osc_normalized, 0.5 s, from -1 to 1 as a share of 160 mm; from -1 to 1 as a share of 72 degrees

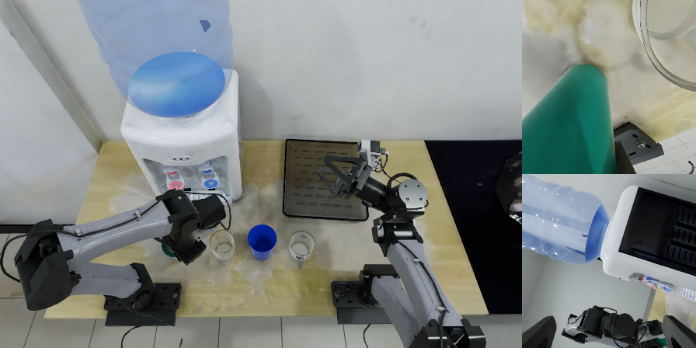R 227 -163 317, 50 85 16, 31 -1 -95, 91. L 92 194 95, -5 15 -99, -70 -71 -8, 9. Camera -180 2 916, 54 -2 -84, -1 -100 1

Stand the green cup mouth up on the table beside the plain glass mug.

[0.003, -0.001, -0.010, 0.001, 0.007, -0.001, -1.00, -0.002, 0.005, 0.011, 0.001, 0.000, 0.000, -0.08]
